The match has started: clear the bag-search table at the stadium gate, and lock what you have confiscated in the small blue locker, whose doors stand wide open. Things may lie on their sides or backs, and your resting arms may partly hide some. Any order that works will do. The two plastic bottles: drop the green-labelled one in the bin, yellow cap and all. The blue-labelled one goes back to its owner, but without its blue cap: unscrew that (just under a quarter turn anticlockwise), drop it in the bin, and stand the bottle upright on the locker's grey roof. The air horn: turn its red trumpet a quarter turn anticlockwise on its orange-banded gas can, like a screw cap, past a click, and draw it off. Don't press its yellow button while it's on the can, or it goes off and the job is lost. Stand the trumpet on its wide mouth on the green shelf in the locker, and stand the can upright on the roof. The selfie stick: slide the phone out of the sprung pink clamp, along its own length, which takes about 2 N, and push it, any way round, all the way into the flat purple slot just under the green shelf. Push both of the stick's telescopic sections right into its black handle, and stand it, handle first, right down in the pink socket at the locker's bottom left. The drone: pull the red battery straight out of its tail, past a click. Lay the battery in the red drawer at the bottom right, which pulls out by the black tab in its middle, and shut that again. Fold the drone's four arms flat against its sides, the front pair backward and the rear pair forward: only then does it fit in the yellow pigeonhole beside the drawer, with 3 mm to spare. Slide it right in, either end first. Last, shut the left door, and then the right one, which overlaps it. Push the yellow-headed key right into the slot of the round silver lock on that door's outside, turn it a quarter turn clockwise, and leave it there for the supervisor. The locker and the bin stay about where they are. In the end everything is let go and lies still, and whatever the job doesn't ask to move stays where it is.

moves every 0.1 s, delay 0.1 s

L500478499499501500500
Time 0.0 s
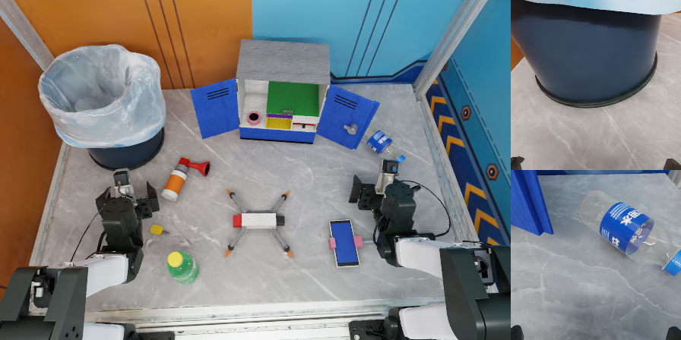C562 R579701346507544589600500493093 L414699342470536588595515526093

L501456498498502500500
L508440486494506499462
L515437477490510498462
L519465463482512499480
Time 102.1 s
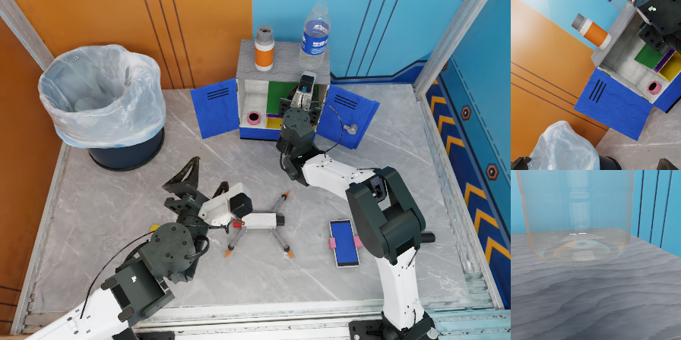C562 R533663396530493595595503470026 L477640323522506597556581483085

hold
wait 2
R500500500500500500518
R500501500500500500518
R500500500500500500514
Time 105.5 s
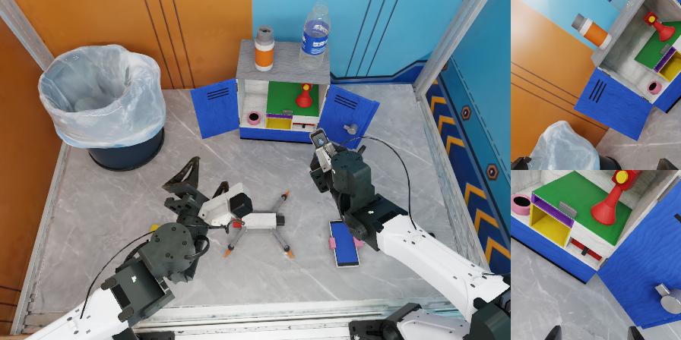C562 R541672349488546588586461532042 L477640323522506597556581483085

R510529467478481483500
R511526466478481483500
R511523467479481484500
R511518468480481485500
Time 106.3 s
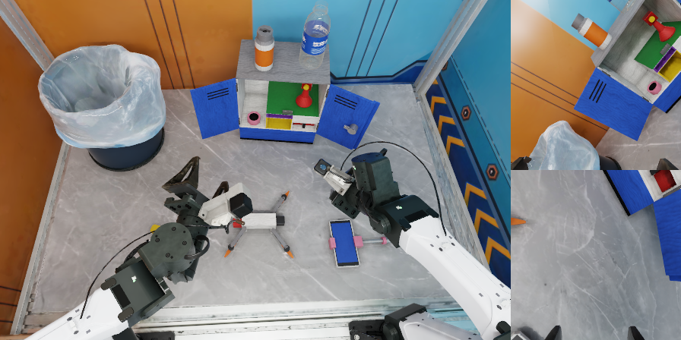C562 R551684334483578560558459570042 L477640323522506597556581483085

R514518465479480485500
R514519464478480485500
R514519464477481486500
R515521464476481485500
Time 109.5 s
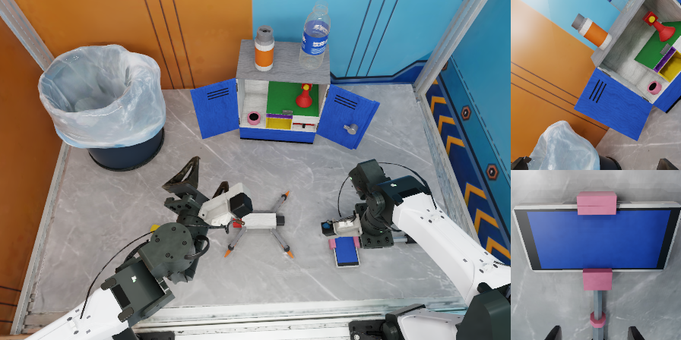C562 R566698306510600499498501600042 L477640323522506597556581483085

hold
R501513502501499501500
R502523502
R502531502501498502500
R502525501
R502521504502499502500
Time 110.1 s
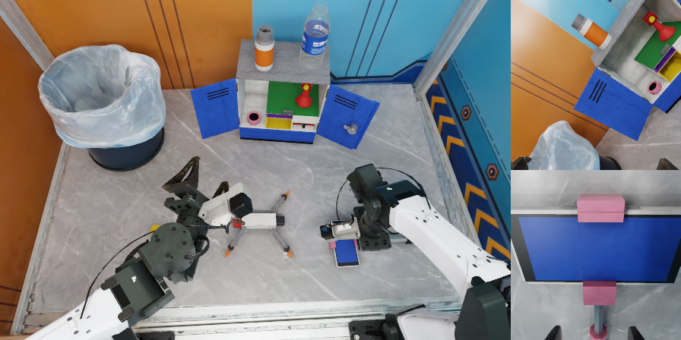C562 R566704306510599498496502600042 L477640323522506597556581483085

R501518505503500501500
R502520503
R502519501
R502516501
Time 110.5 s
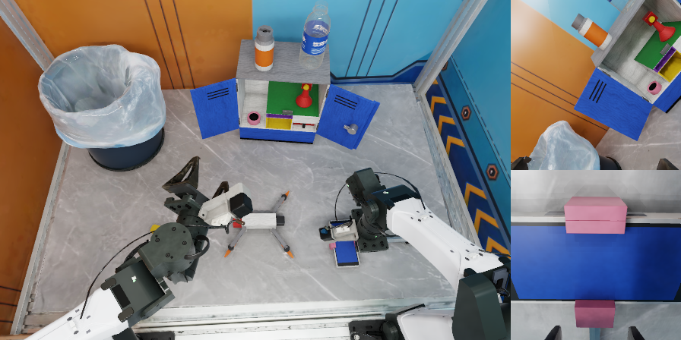C562 R566708307510600500495501600042 L477640323522506597556581483085

R502515501
R502514500
R503515499
R503513499
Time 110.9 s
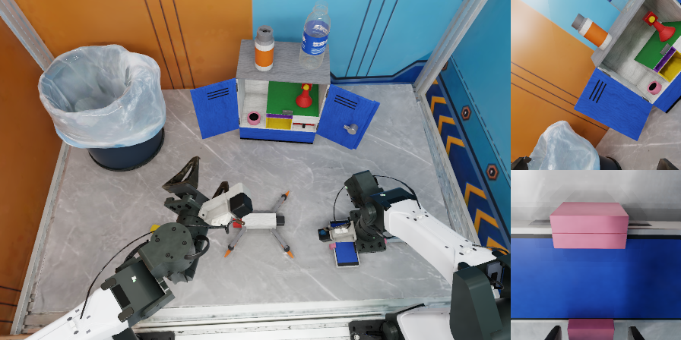C562 R566711307509600500495500600042 L477640323522506597556581483085

R503510499
R502507499
R502506498
R502506497
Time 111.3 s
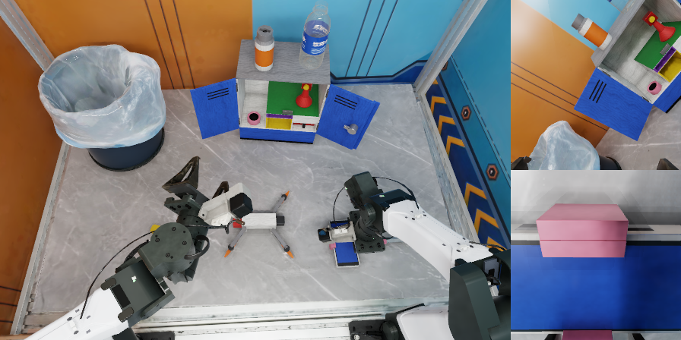C562 R566713308509600501495499600042 L477640323522506597556581483085

R502506496
R502504497
R501502499
hold
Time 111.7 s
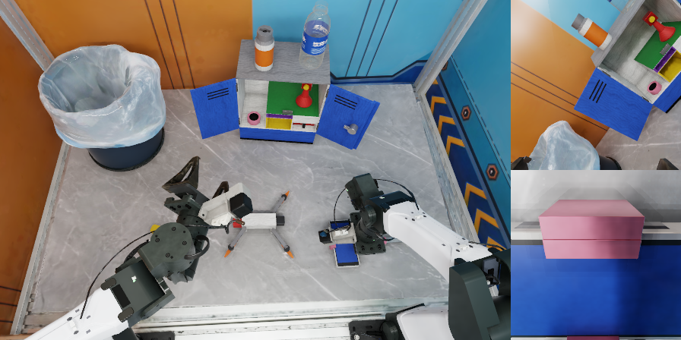C562 R567714307509600501496500600042 L477640323522506597556581483085

R500501500500500501460
R500501499500500500460
R500500499500500500475
R500500499500500501475
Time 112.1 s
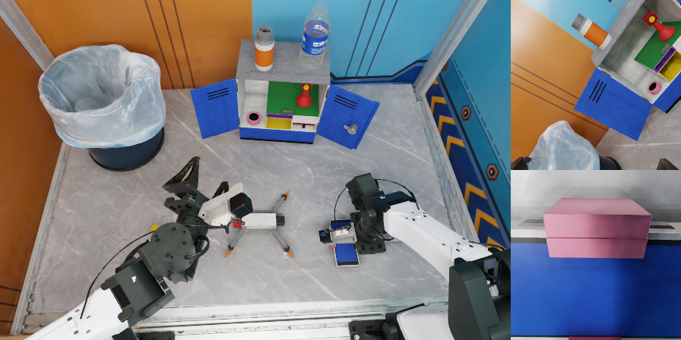C562 R567714307509600501496500600025 L477640323522506597556581483085

R500500499500500501475
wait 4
R499485499500500503490
R498470499501501505490
R497460499501501506490
R492449503504503513490
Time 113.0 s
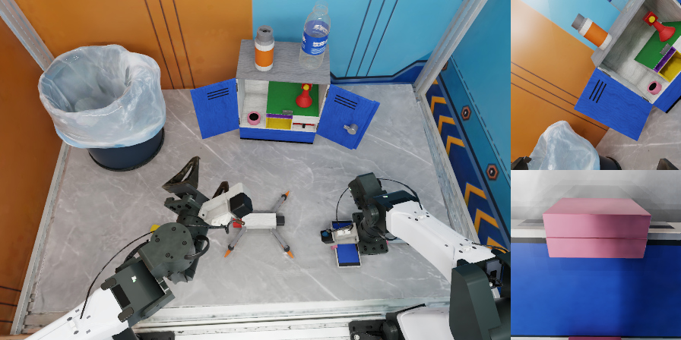C562 R568712306508600499497501600025 L477640323522506597556581483085

R489446501505504518490
R490460497503504516490
R487459495502503518490
R483457495502503521490
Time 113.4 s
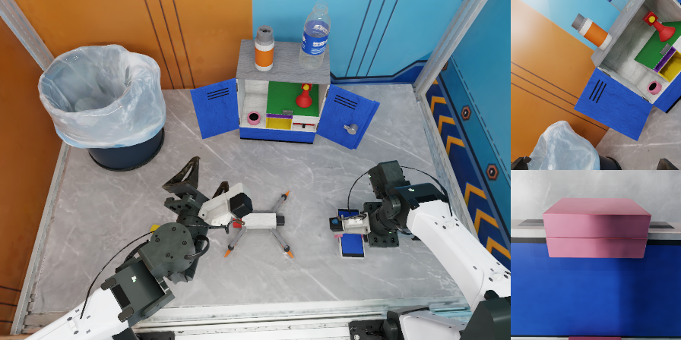C562 R567699308495600504502496600025 L477640323522506597556581483085

R485461498503503518490
R483455499506503520490
R480452498505503522490
R483459499505503519490
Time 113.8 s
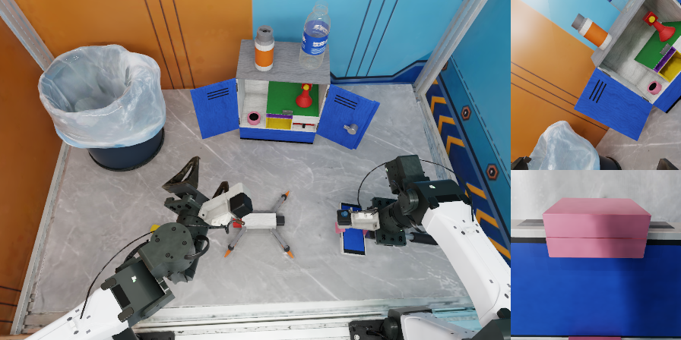C562 R565690307479598505508496600025 L477640323522506597556581483085

R482459500505503518490 L514502496501501504500
R481461498505502519490 L528503491502502508500
R482457499505503520490 L539504489503502510500
R480454501507504521490 L538502489505500511500
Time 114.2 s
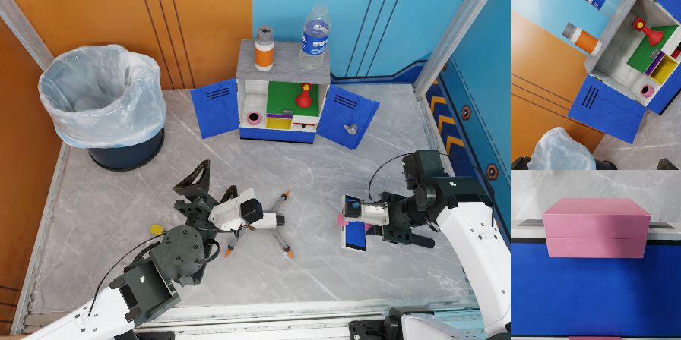C562 R563682307466594508513497599025 L484642321526507596551584480085

R478452502507504522490 L535498490506498510500
R476453502507503522490 L533495491507497509500
R475454506507504523490 L533494491507497509500
R472456510507504523490 L533496491507497509500
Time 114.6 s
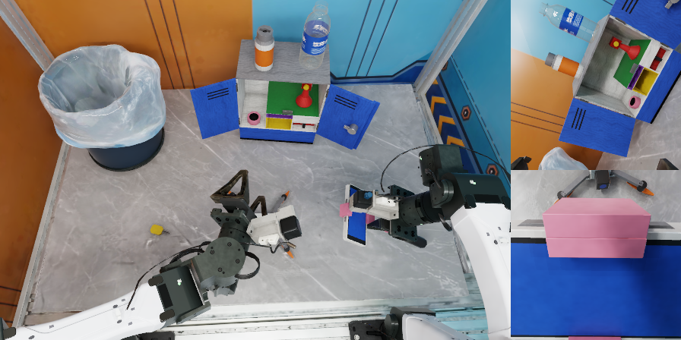C562 R560673308452587513518496598025 L499645317529508595538590481085

R471456512507505523490 L533497491507497510500
R470459517507506524490 L534498490506498510500
R468462521507506524490 L535499490506498511500
R468464524508505524490 L535499490506498511500
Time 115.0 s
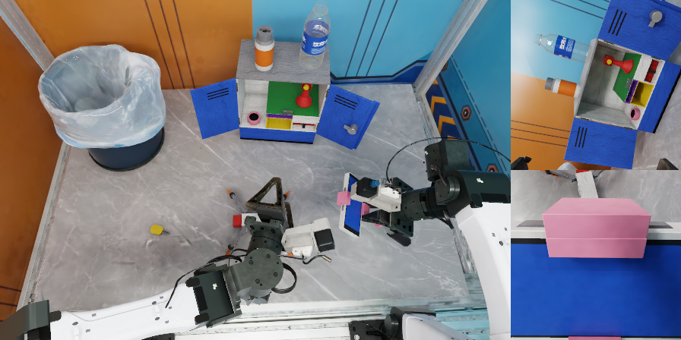C562 R555666310439578517524497597025 L513645313530506595527595485085

R463467531509505527490 L521499494505498508500
R460471536509506530490 L507500499503497504500
R467476529507504525490 L496498502502496501500
R469475530508504524490 L495497503501496500500
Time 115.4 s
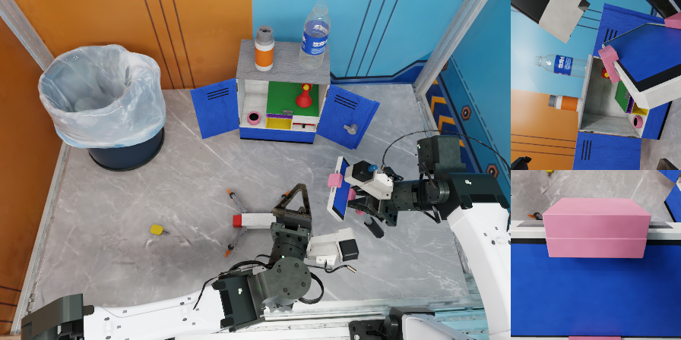C562 R547663317428565524531500595025 L521645311531505595519597488085

R471472531509503524490 L496499502501497500500
R470474529509503524490 L497499502
R476473522509501519490 L498500502
R478470520510500517490 L498501501
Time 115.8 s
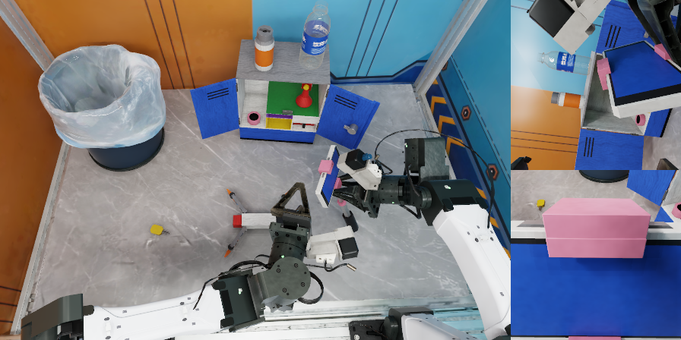C562 R541664324421553530538504592025 L520645311529505596519598489085

R480469519510499516490
R480472517510499516490 L500502501
R482474514509498514490 L500502501
R483473512509498513490 L501503500
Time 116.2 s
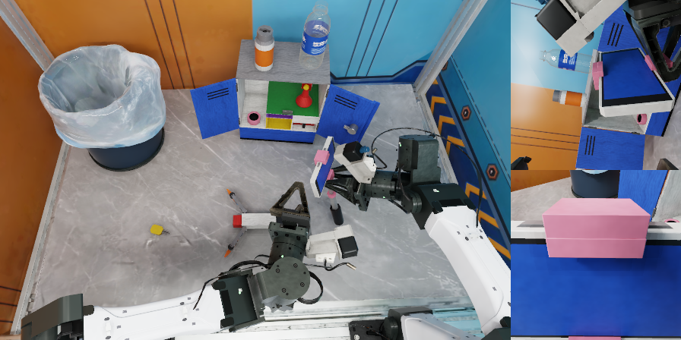C562 R537664329417544534541506591025 L520644311528504596520597490085

R484472511510497512490 L501502500
R484473510510497512490
R485474509509497511490
R486473507509497510490
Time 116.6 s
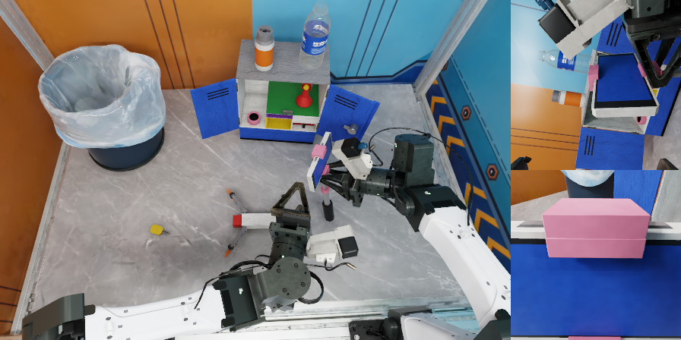C562 R535664332415539537543508590025 L520645311528504596520598490085

R488472504509496508490
R490473502509496507490
R491475500509495506490
R491476500509495505490
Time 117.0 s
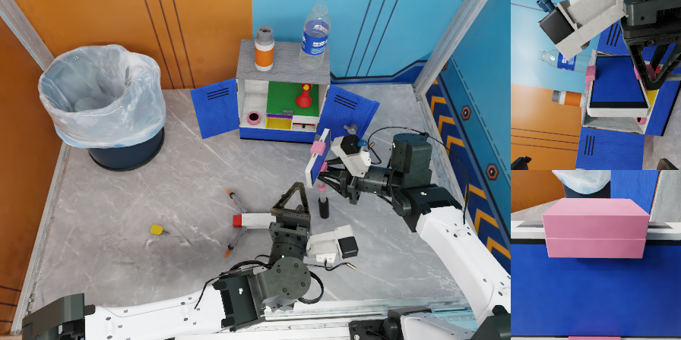C562 R534663333415536538544509589025 L520645311528504596520598490085

R491477499508495505490
R492479499508496504490
R495482500507497503490
R498486501506499502490
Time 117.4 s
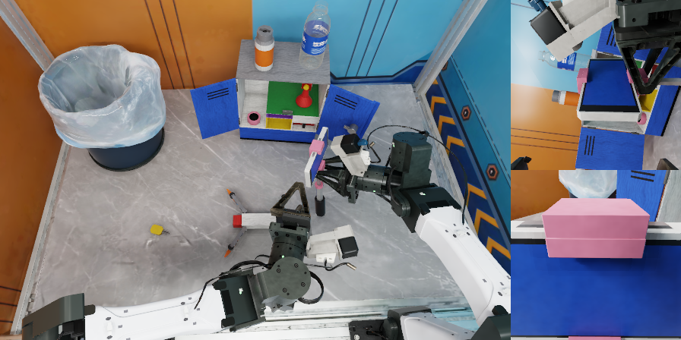C562 R532660333412532536540508591025 L520645311528504596520598490085

R499489501504500501490
R500492501
R501494500
R501496501
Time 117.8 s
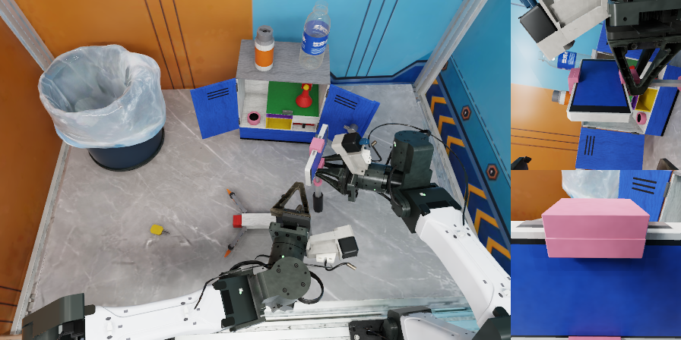C562 R532658333411529536539506592025 L520645311528504596520598490085

R501497501
hold
hold
hold
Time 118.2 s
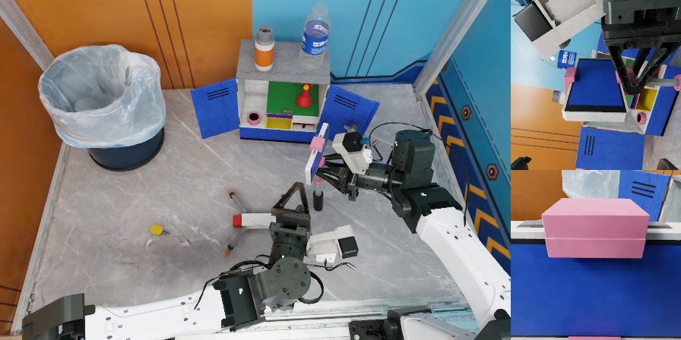C562 R532657333411528537539505592025 L520645311528504596520598490085

hold
hold
hold
hold
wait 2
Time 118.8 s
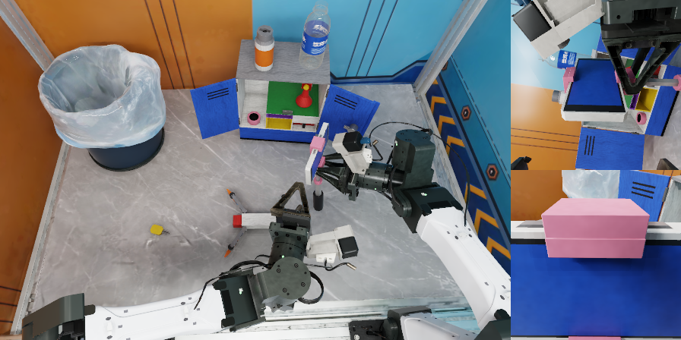C562 R532657333411528536539505592025 L520645311528504596520598490085

hold
hold
hold
L504501512
L508501521
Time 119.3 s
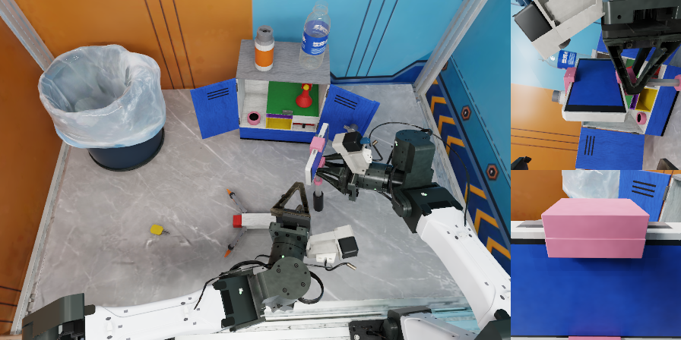C562 R532657333411529536539505592025 L520645312528504596519598490085

L510500526499500500500
L508495520
L508491515
L509492512
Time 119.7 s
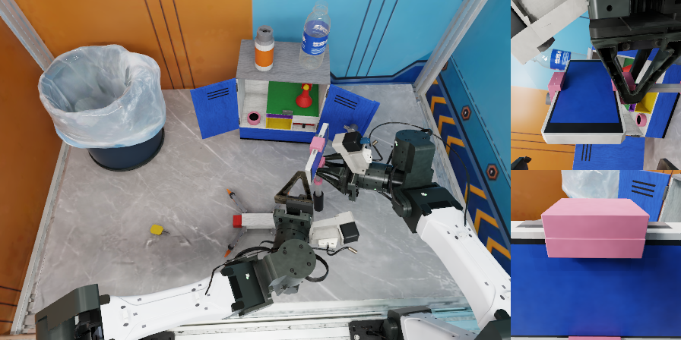C562 R532657333411529537540505592025 L522647318527506596518598489085

L509495513
L507497512
L506497511
L505495510
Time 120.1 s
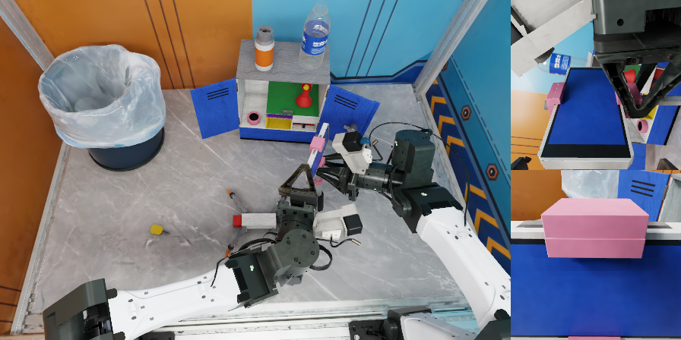C562 R532657333412529537540505592025 L524647322527506596519598489085

L505494510
L505494510
L504494507
L503494505
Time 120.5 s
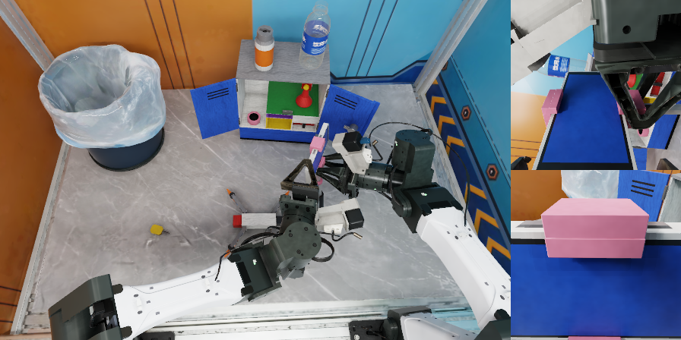C562 R532657333412529537540505592025 L525647325528506596519598488085

L502495503
L501494502
L501495502
L501495503
L501495502
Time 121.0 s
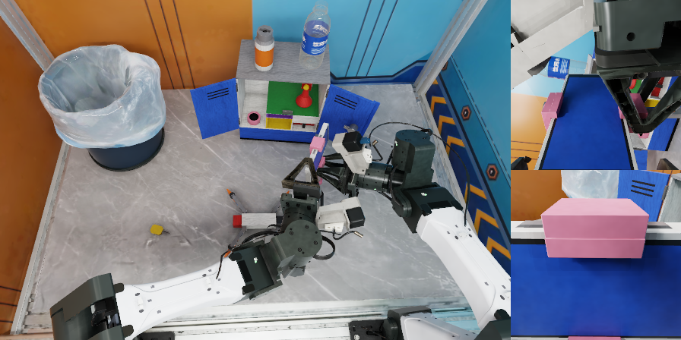C562 R532657333412529537540505592025 L526646325528506596519597488085

L500497502
hold
hold
L500501500500500500460
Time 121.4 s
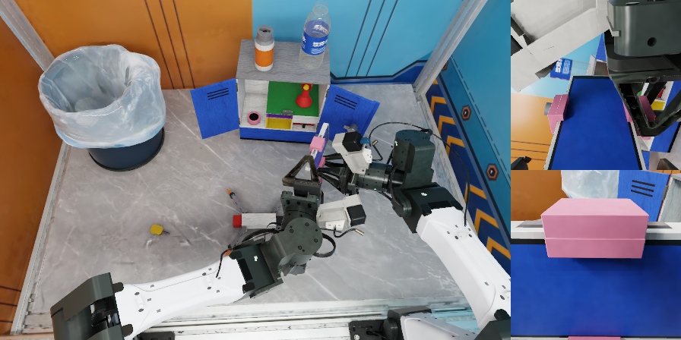C562 R532657333412529537540505592025 L526645326528505596519597489085

L500500500500500500460
L500500500500500500460
L500500500500500500460
L500500500500500500460
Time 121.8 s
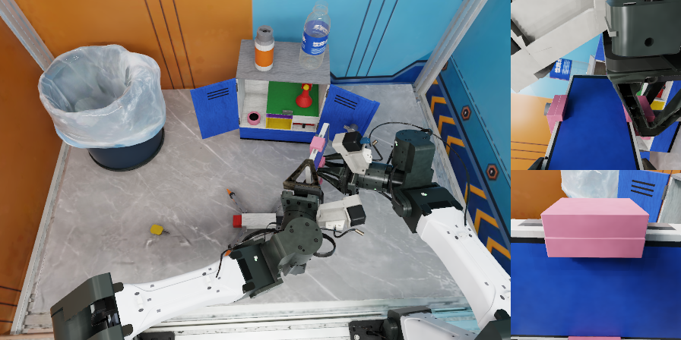C562 R532657333412529537540505592025 L526646326528506596519598489060

L500500500500500500460
hold
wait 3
R503500504501502499508 L501500498500500500508
R506501507502504499500 L501499495
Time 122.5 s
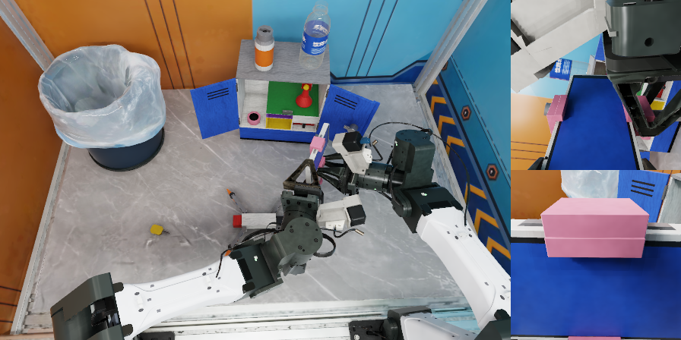C562 R532657333412529537540505592025 L526646326528506596519598489060

R507501509502505498500 L501499494
R507501510502505498500 L500499493
R506501509502504498500 L498499492
R504500507502503498500 L497499490
R503500506502503499500 L495499487
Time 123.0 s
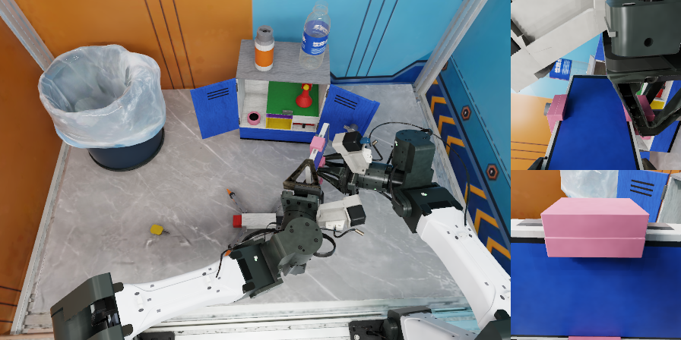C562 R532657333412529537540505591026 L526646326528506596519598489060

R503500506502503499500 L493499483
R503500506502503499500 L491499480
R503500506502503499500 L490499477
R504501507501503499500 L489499474
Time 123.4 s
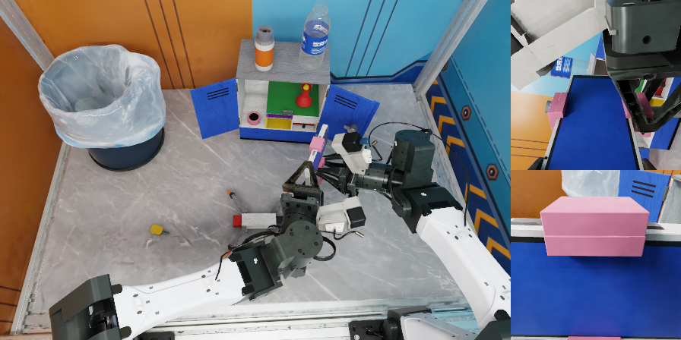C562 R532657333411529536539504592026 L525645324527505596519598489060

R506501508501504499500 L488500472
R505501507500504499500 L487499473
R504501506500503499500 L487499473
R503501505 L487499473
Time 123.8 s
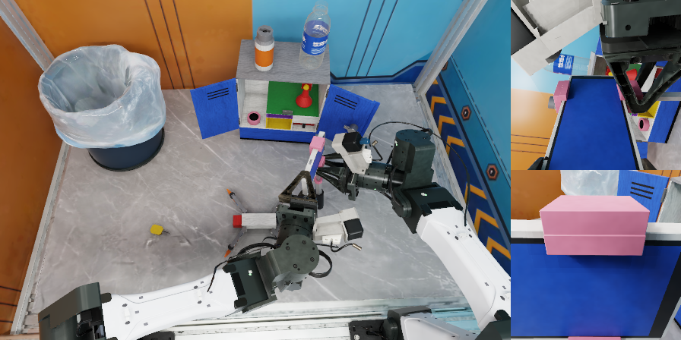C562 R532657333412529537540503592026 L523645319527505596518598489060

R503501504 L486500473
R502502503 L486500474
R501502502 L487500476
R500502501499501500500 L488500480
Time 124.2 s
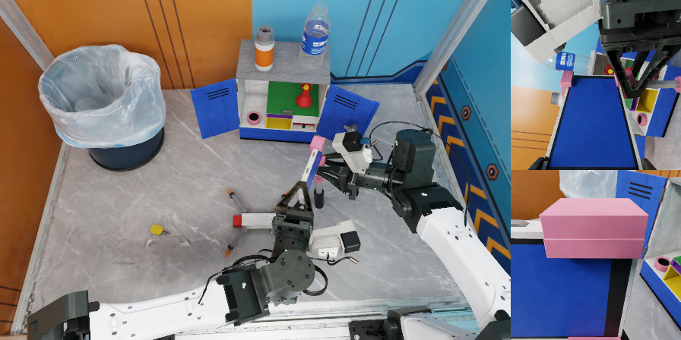C562 R532657334412529538540503591026 L521645313528505596518598489060

R499501499499500501500 L488500481
R498501497498498501500 L488500482
R497502495498497501500 L488501482
R493502491497495502500 L488501485
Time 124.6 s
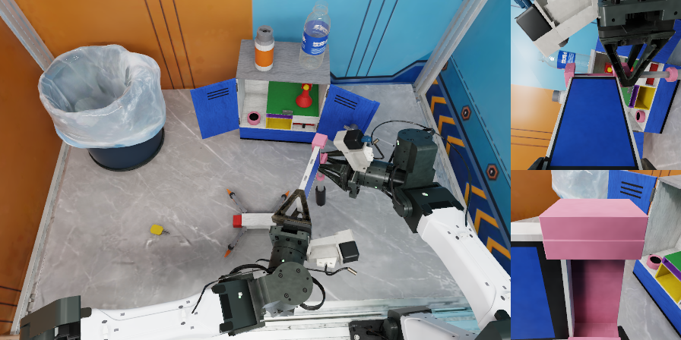C562 R534657336414529542544501590026 L520645309528505596518598489060

R491502489497494502500 L488500489
R491503488497493502500 L488498493
R491503488497493502500 L488496496500498497500
R491503488497493502500 L488496496500498496500
